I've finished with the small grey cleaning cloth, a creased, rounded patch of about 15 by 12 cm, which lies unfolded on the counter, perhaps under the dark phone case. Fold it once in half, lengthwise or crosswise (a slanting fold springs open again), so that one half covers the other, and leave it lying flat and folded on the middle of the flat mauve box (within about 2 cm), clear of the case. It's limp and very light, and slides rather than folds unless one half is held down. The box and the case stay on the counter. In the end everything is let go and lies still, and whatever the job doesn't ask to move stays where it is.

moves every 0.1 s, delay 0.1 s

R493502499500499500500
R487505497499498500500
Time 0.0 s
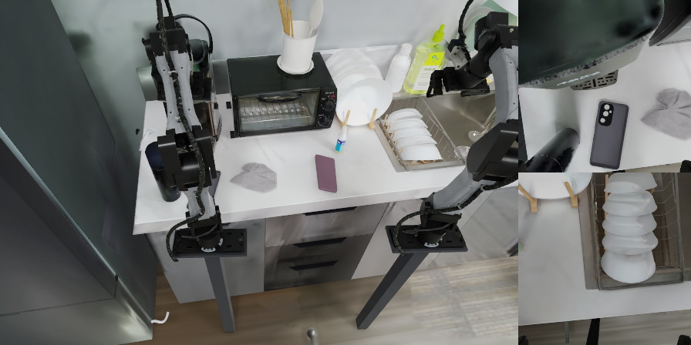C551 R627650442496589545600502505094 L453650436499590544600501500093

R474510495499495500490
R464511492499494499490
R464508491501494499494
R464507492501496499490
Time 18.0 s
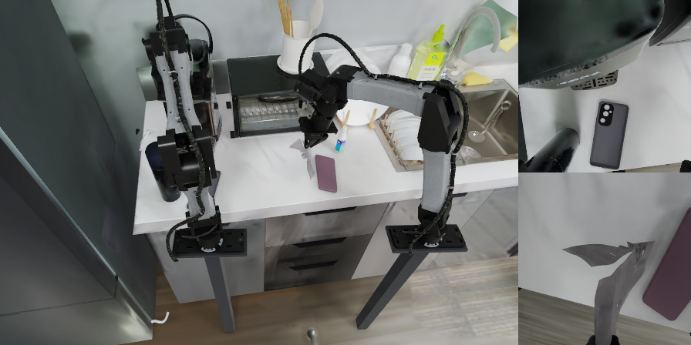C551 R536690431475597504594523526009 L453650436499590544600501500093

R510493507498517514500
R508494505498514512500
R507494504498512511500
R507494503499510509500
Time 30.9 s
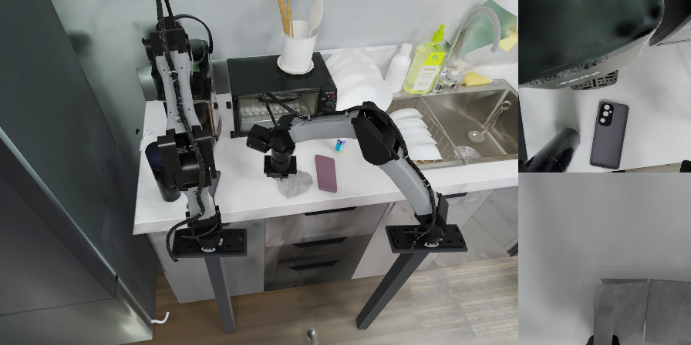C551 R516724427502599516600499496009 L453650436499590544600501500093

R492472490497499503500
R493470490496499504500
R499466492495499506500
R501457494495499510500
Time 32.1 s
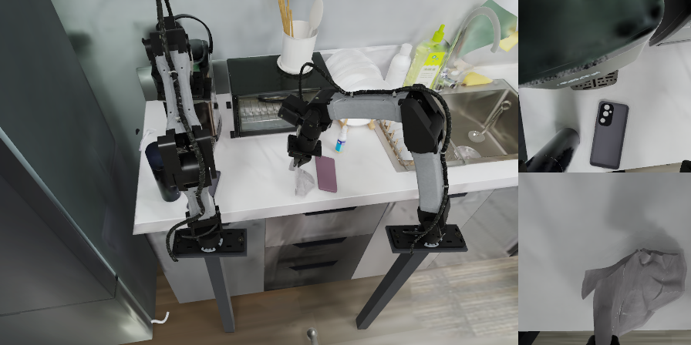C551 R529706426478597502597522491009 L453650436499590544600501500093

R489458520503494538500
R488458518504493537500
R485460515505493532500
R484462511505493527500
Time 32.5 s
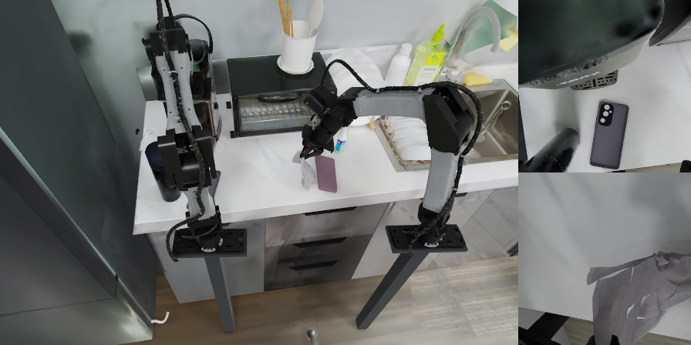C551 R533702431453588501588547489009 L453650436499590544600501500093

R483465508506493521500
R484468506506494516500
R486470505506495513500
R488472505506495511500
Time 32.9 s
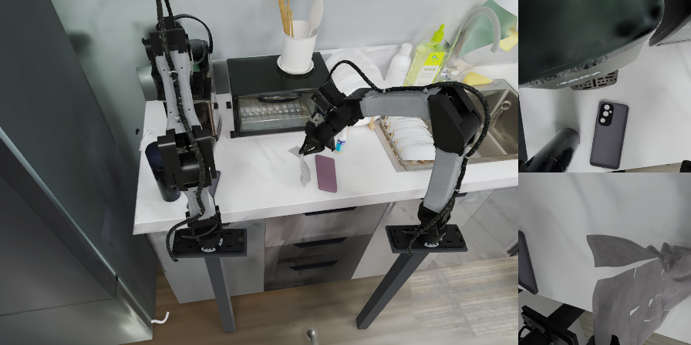C551 R531699432443582500582556490009 L453650436499590544600501500093

R490473505506496510500
R490473505506496510500
R492476505505497509500
R493482504504498506500
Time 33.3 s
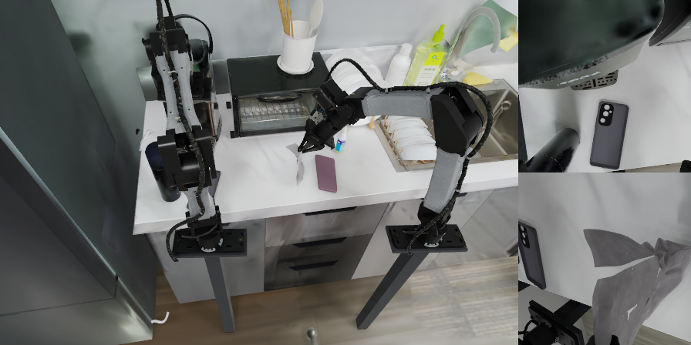C551 R530696433439579500579561494009 L453650436499590544600501500093

R495490503502499503500
R497496502
R498497502
hold
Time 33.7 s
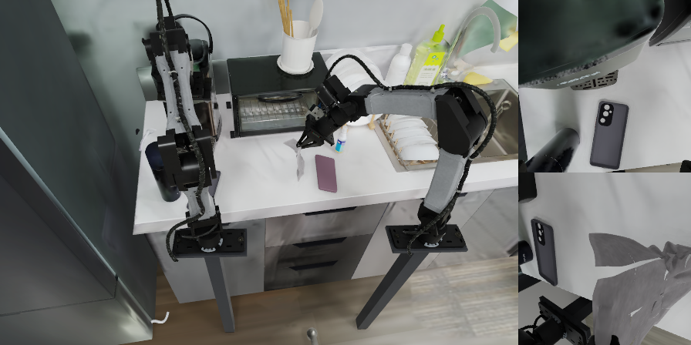C551 R529692433436577501577564496009 L453650436499590544600501500093

hold
hold
R501503500
R501503499
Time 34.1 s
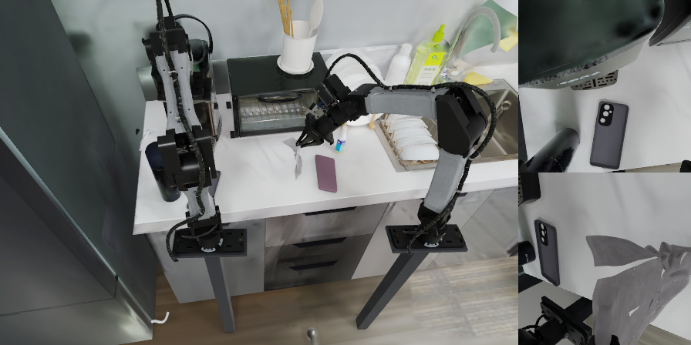C551 R528692434435576502576565497009 L453650436499590544600501500093

R501503499
R501503499
R501503499
R501503499
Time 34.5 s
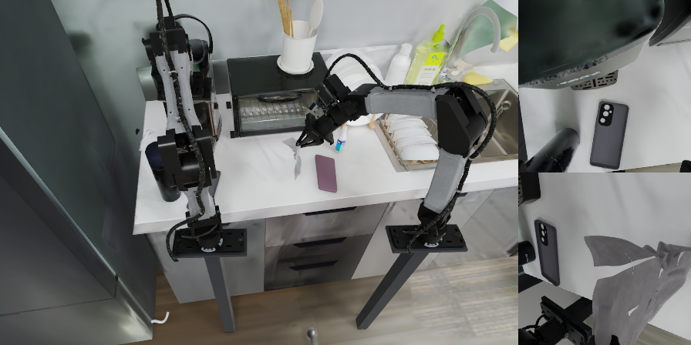C551 R528692434435576502576565497009 L453650436499590544600501500093

R501503499
R501503500
R501503500
R501503500
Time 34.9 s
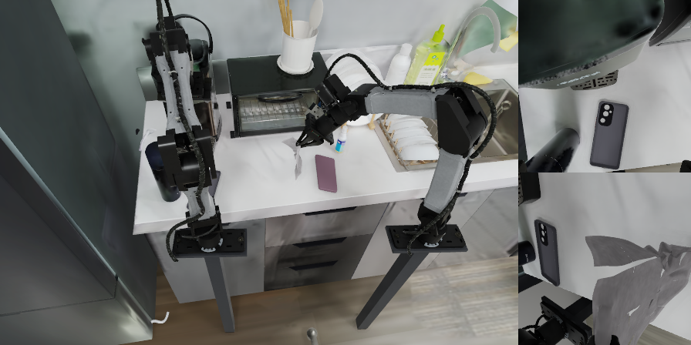C551 R528692434435576502576565497009 L453650436499590544600501500093

R501503500
R501502500
R501502500
R500502499
R500502499
R500502500
R501502500
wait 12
R502503500
R503506501
R507511502499498500500
R510514504499497501500
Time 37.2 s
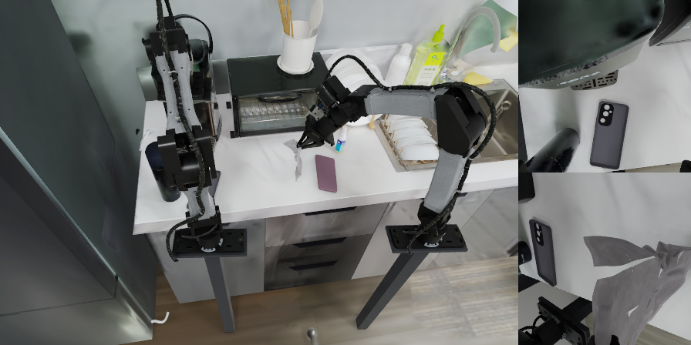C551 R529694433437577501577563495009 L453650436499590544600501500093

R513513506499497502500
R514510505500496503500
R513503505501496504500
R514498505502495504500
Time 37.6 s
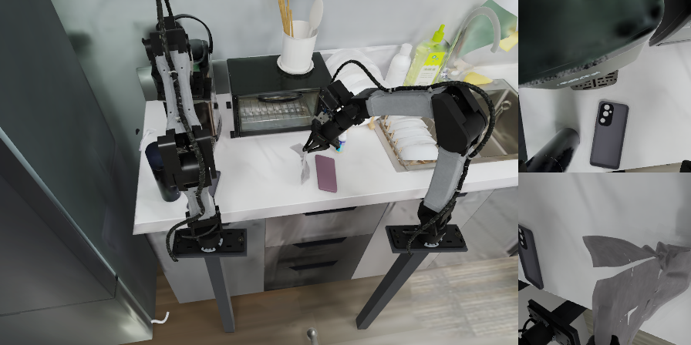C551 R535699435438579499578561492009 L453650436499590544600501500093

R515494505502495504500
R516492505503495504500
R518492502502496502500
R518492500502496501500
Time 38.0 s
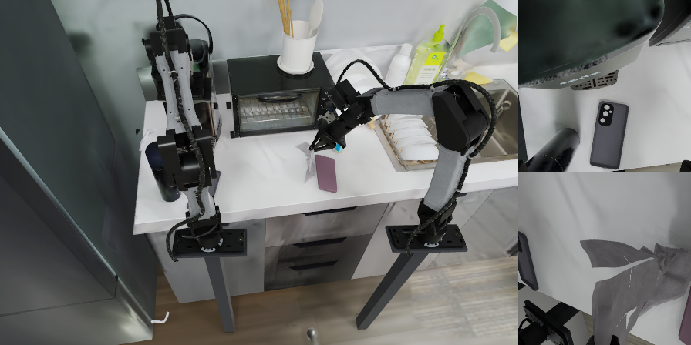C551 R541701438438578498578562492009 L453650436499590544600501500093

R520491498503496498500
R521490496504497495500
R523492495504498491500
R526495495505498488500
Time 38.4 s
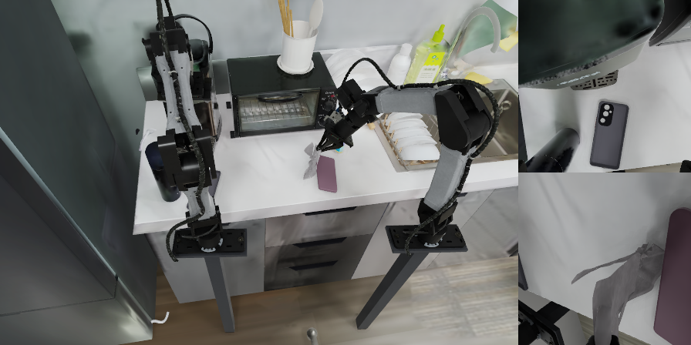C551 R547702438442581498581558493009 L453650436499590544600501500093

R526498495506499485500
R524498496507500485500
R520496496507500487500
R516496496507500488500
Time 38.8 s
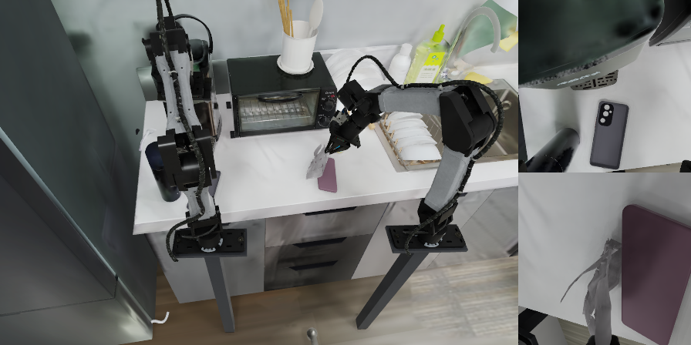C551 R554704438453588501588547493009 L453650436499590544600501500093

R512498494507499489500
R510499493507499490500
R510498494506500491500
R508495496505500494500
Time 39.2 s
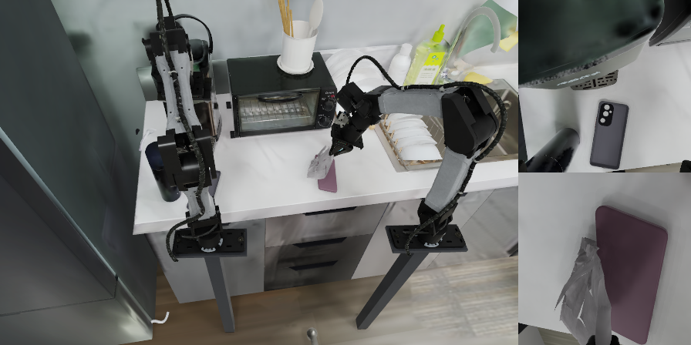C551 R557706436463593504593537495009 L453650436499590544600501500093

R507494497505501495500
R507495496505501495500
R505494496504500496500
R502492497503500498500
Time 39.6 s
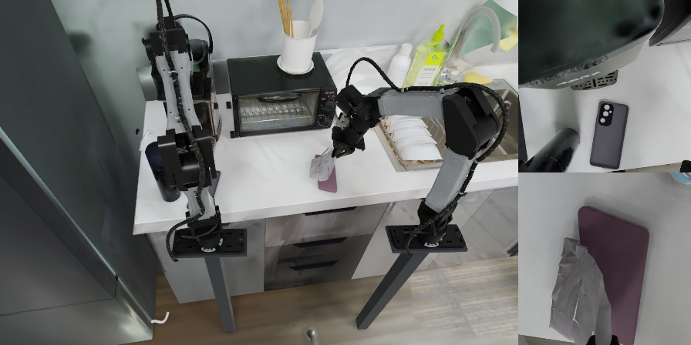C551 R559707436469595507595531495009 L453650436499590544600501500093

R501491498
R500491498
R500491498
R499491498
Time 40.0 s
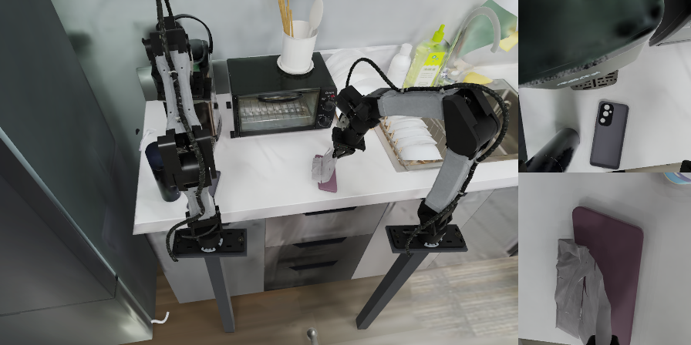C551 R560707436471595508595529495009 L453650436499590544600501500093

R499491498
R499494499
R500497500
hold
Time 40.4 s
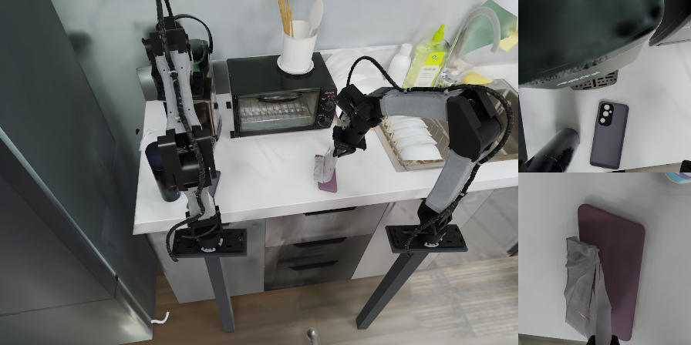C551 R560705435470595509595530496009 L453650436499590544600501500093

hold
hold
hold
hold
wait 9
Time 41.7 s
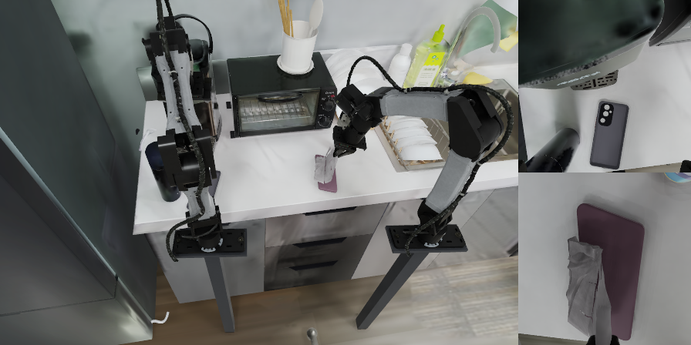C551 R560705435471595509595530496009 L453650436499590544600501500093

hold
hold
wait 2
L507501498500500498495
L515501497500501496495
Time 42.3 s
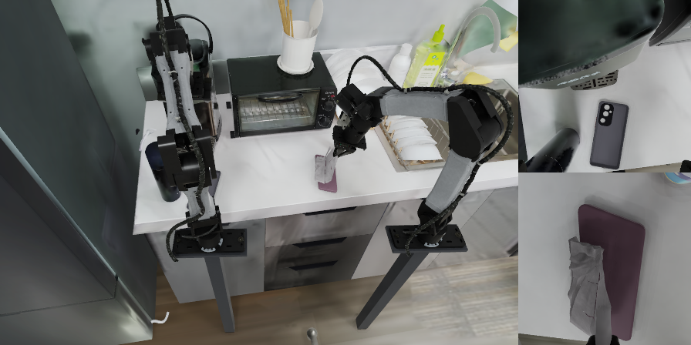C551 R560705435470595509595530496009 L453650436499590544600501500092

L528503493499501492492
L540504490499502488492
L542504488499501486492
L543505488498500485492
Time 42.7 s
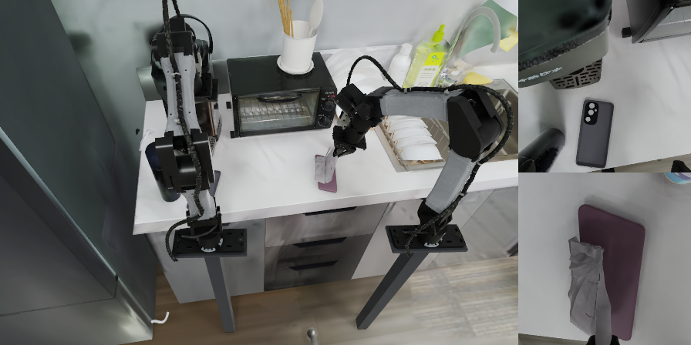C551 R560705435470595509595530496009 L461651435505590543600496497082

L544505488498499484492
L547506489498500483492
L536504492499499486492
L535507495500498485492
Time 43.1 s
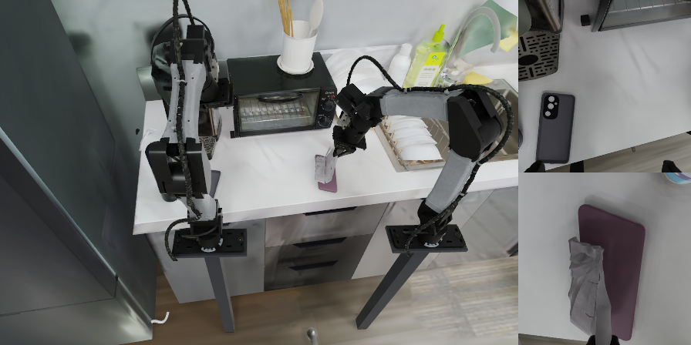C551 R560705435470595509595530496009 L474653431518590540598482494070

L537512496500499484492
L543516495500500483492
L533509498501500486492
L531510501501499485492
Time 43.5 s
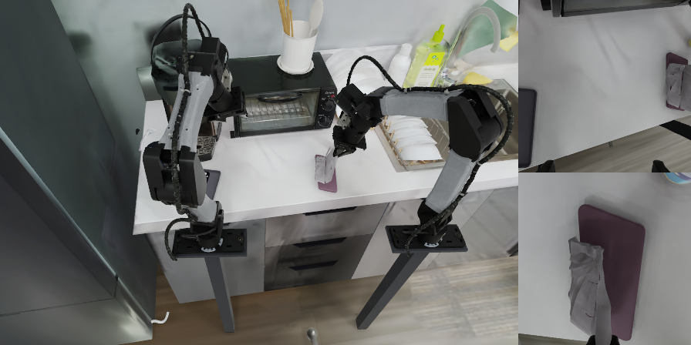C551 R560705435470595509595530496009 L485659428530588538595470494058

L532514502501499484492
L538522500500500483492
L533515501501501485492
L533513503503500484492
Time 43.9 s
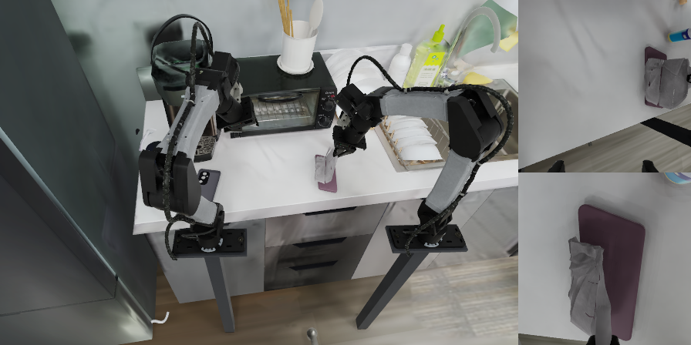C551 R560705435470595509595530496009 L494667426541584535591458495046

L534513504503500483492
L539519501502501482492
L533512503502501484492
L534511504503501483492
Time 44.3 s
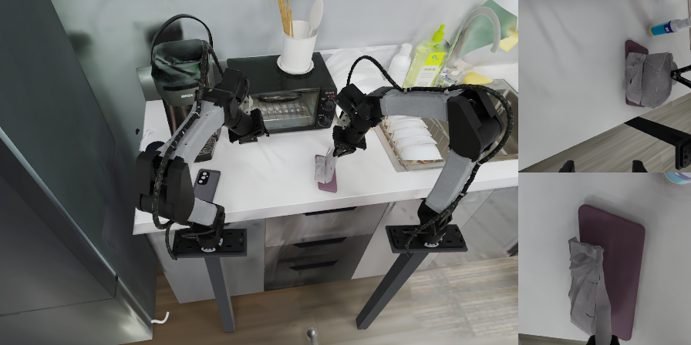C551 R560705435470595509595530496009 L503675424551579533585447495034

L536510505504501482492
L540516502503501481492
L533509503503501484492
L534507506504500484492
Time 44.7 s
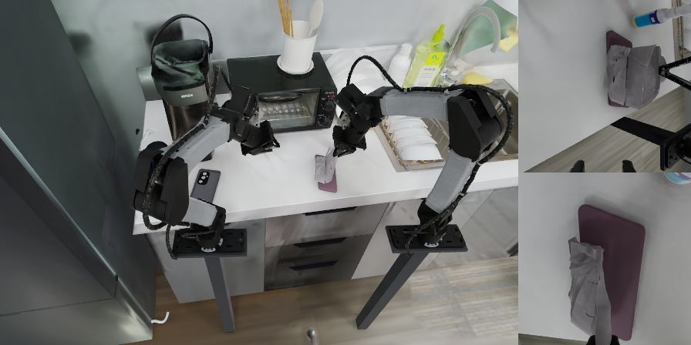C551 R560705435470595509595530496009 L512684423561573531577437495023

L537507508504500483492
L541515505503501483492
L542518506502501484493
L542513509503501485495
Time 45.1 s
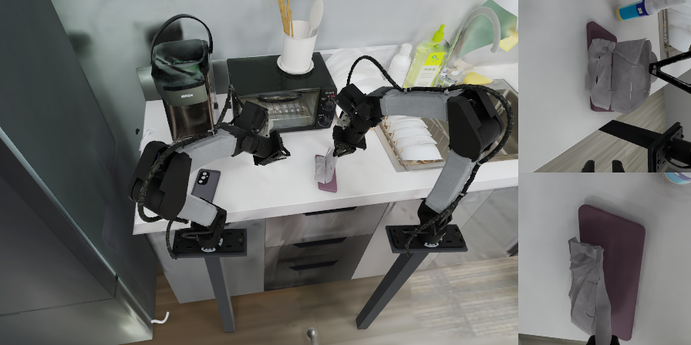C551 R560705435470595510595530496009 L522692422570565530570428494011

L540508511504500485500
L529498511505499488500
L524497510505498489500
L522497510505498490500
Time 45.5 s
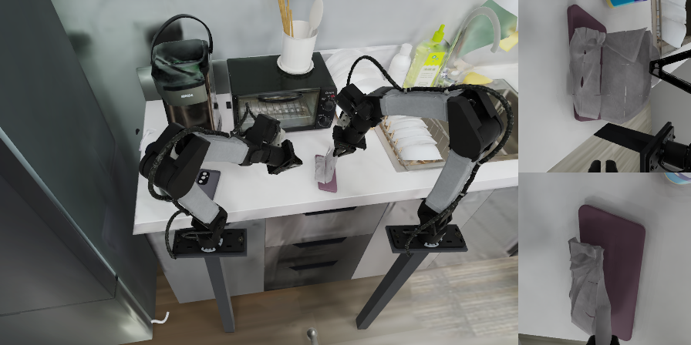C551 R560705435470595510595530496009 L532698422576559528563422494005

L521503508504499492500
L517505507503499494500
L514501507504499494500
L512499506504499495500
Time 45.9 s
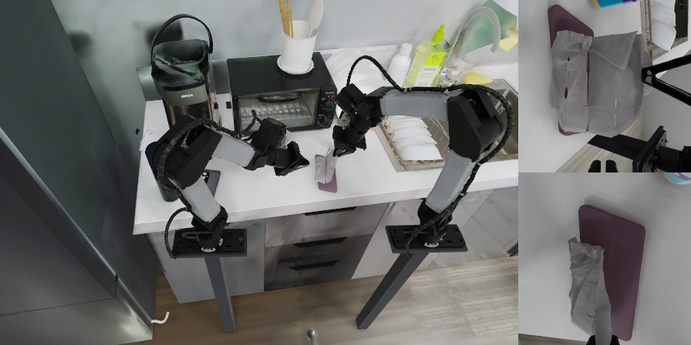C551 R560705435470595510595530496009 L537701424579555528558419494005

L511500504503499495495
L510502504502499496495
L509503503502499496500
L509504503502499497500
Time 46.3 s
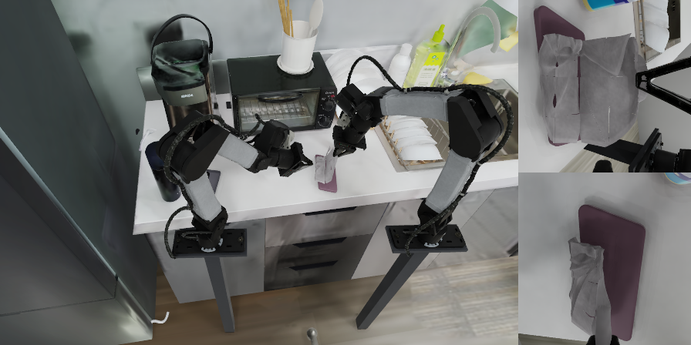C551 R560705435470595510595530496009 L540702424581552529555417493000

L506501502502499497500
L504499503502499498506
L502498503502499498500
L501499502
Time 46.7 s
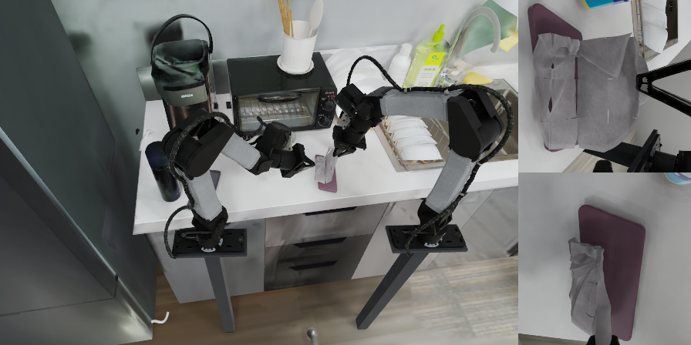C551 R560705435470595510595530496009 L542703425582550529554416493000

L501500502
hold
hold
hold
